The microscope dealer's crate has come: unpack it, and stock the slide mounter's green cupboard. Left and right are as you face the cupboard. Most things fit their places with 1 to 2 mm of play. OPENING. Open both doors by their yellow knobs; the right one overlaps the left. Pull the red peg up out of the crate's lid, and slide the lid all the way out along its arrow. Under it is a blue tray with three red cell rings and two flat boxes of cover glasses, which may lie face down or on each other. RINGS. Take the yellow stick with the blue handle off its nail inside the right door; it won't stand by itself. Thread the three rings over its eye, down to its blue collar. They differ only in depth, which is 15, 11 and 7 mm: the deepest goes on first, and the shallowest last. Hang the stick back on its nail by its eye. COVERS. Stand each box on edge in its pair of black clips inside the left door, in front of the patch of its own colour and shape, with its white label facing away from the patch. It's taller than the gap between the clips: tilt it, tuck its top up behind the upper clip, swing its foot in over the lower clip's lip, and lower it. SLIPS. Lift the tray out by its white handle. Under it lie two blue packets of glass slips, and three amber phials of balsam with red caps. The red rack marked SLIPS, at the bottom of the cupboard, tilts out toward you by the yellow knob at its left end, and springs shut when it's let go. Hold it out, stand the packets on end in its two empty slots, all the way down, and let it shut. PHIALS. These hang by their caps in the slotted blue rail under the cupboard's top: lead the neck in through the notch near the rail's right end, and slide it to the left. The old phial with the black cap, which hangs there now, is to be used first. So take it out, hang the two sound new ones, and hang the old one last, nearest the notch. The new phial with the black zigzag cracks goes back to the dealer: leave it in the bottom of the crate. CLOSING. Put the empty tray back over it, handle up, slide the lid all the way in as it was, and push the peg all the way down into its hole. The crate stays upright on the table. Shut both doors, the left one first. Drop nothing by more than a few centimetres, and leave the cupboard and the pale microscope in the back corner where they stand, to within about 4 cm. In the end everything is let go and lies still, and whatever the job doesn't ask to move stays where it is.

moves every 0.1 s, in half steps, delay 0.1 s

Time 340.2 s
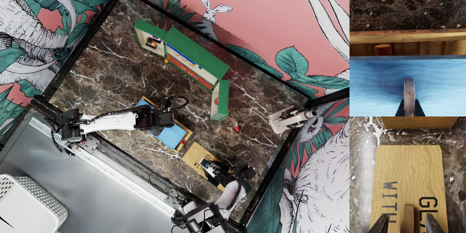C583 R535796228453580537562500578039 L478784275512599503580492440009

L496538504490500518492
L497542506484500521492
L499546501480502523492
L497546500479502524492
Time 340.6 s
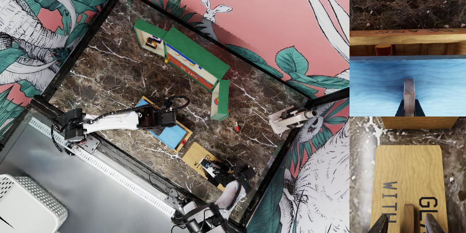C583 R535796228453580537562500578039 L478785276507600501581495441009

L499550499477504523492
L501550496480506520492
L504552493482506516492
L506552492483504511492
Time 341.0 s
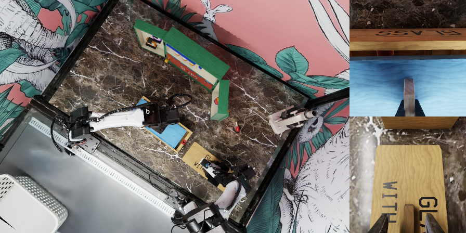C583 R535796228453580537562500578039 L478786277501600498581498442009

L508556492484504510492
L513560490483504508492
L516564490483504508492
L516564490484504507492
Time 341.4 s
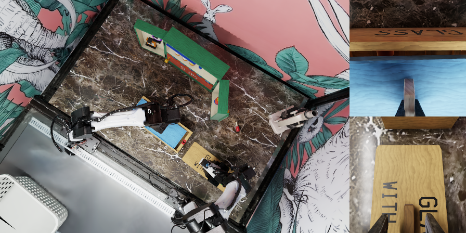C583 R535796228453580537562500578039 L478786277500600498581499442009

L516564490484504507492
L516564490484504507492
L516564490484504507492
L516564490486504506492
L514564492486504506492
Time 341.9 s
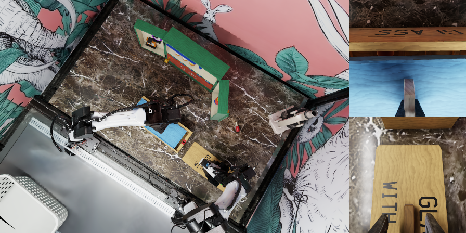C583 R535796228453580537562500578039 L478786277499600498581499442009

L516564490486504506492
L516564490486504506492
L516564490486504506492
L516564490486504506492
L514564492486504506492
L516564490486504506492
L516564490486504506492
L500500500500500500492
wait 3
L500490500
L500476500
L501464499
L501452499
L496450499
L490452499
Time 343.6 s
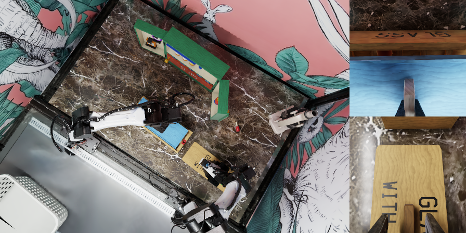C583 R535796228453580537562500578039 L480781277502600498581497442009

L520446497503502494492
L552440493506504483492
L544464496506504486492
L521504493504504496492
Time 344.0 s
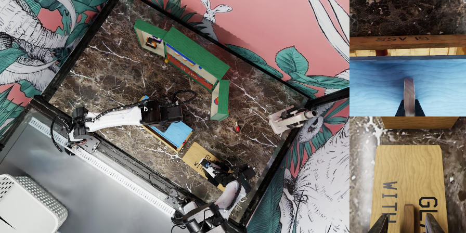C583 R535796228453580537562500578039 L487769277514599500580489440009

L496538496501502507492
L492540500501500507492
L497528500
L500520500
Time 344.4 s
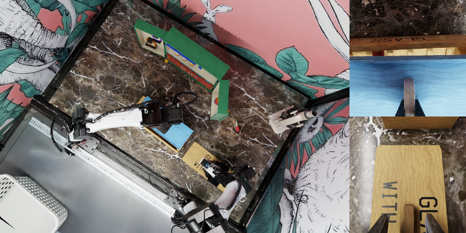C583 R535796228453580537562500578039 L485775276509600500580493440009

L500512500
hold
L503496500
L503494500
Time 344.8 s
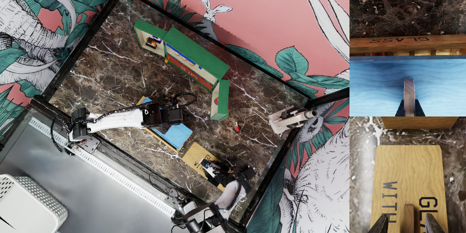C583 R535796228453580537562500578039 L484777276509600500580493440009

L500496500
hold
hold
hold
